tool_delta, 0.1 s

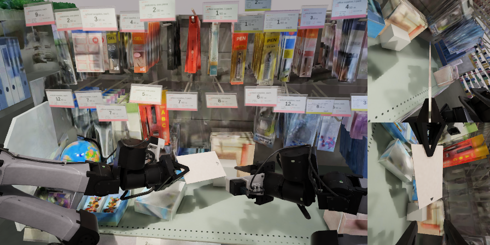R 152 404 613, -63 25 74, 2 -94 34, 36. L 4 420 666, 81 20 55, 46 -79 -40, 2. Camera 642, 0 38 93, 100 0 0

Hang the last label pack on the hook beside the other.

R490499492501497501501 L499499500501500568498
